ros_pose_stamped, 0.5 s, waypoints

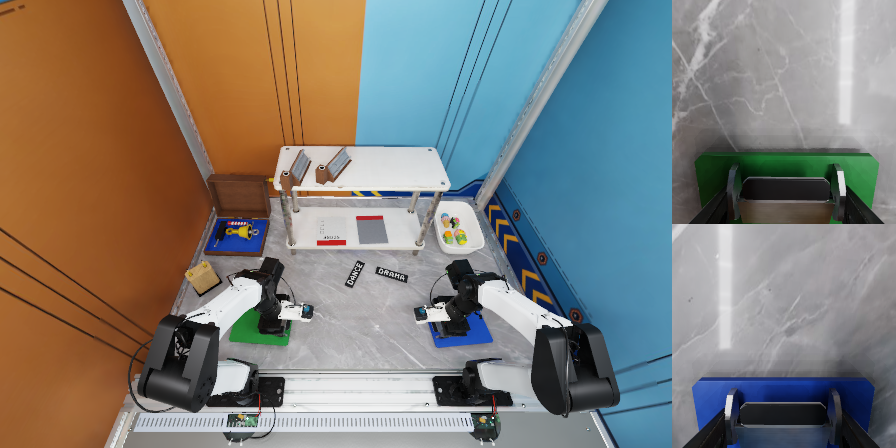R 171 -252 29, -2 19 -98, 100 8 0, 68. L 177 226 29, -2 -20 -98, -100 8 1, 68. Camera -143 75 863, 65 -1 -76, -1 -100 1
right_pose: {position: {x: 0.1715, y: -0.2516, z: 0.0289}, orientation: {x: -0.675, y: -0.731, z: -0.065, w: 0.074}}
right_gripper: {position: 0.0681}
left_pose: {position: {x: 0.1773, y: 0.2256, z: 0.0293}, orientation: {x: 0.674, y: -0.732, z: 0.066, w: 0.077}}
left_gripper: {position: 0.0682}

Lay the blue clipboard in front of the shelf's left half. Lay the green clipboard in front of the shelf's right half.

right_pose: {position: {x: 0.1576, y: -0.3219, z: 0.1284}, orientation: {x: -0.811, y: -0.576, z: -0.084, w: 0.058}}
right_gripper: {position: 0.0552}
left_pose: {position: {x: 0.2026, y: 0.1275, z: 0.0912}, orientation: {x: 0.827, y: -0.560, z: 0.032, w: 0.043}}
left_gripper: {position: 0.0550}
